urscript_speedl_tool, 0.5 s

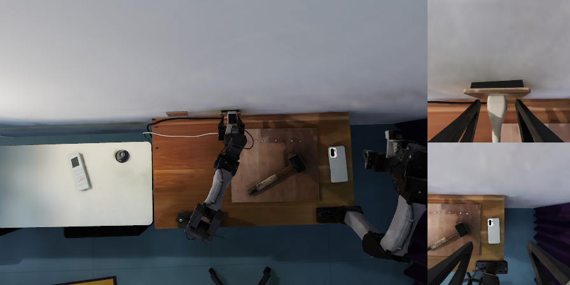R 591 1141 24, -1 89 45, 100 -1 4, 92. L 68 1316 165, 0 51 86, 100 0 1, 58. Camera 1450, 0 100 5, 100 0 0

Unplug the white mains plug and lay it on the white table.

speedl(in_tool([0.000, 0.000, 0.000, 0.00, 0.00, 0.00]), a=5) # right
rq_move(0) # right
speedl(in_tool([-0.001, -0.001, 0.000, -0.01, -0.01, 0.01]), a=5) # left
rq_move(255) # left
